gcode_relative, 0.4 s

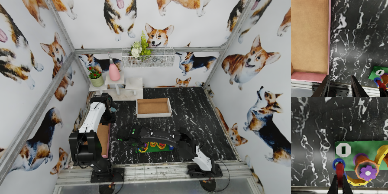R 162 125 83, 18 1 -98, 2 -100 -1, 7. L 281 302 153, 0 0 -100, 17 -99 0, 33. Camera -121 78 895, 65 -3 -76, -4 -100 0

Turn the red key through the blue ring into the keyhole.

T1 G91 G1 X13.5 Y-4.3 Z-1.2 A0.0 B0.0 C0.0 S0.0
T2 G91 G1 X0.0 Y0.0 Z0.0 A0.0 B0.0 C0.0 S33.5
